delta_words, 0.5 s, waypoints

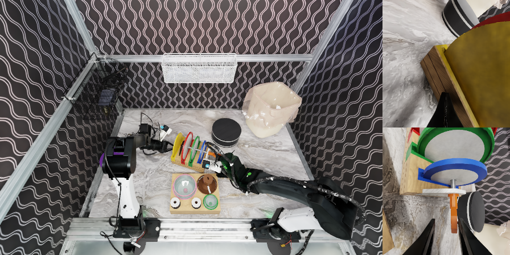R 120 764 414, -34 58 74, 23 -71 67, 35. L -107 822 526, 84 51 17, 49 -61 -62, 0. Camera 870, -1 77 63, 100 1 0

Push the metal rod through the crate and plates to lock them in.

R right 4 down 10 near 3 tipaway 0 open 1
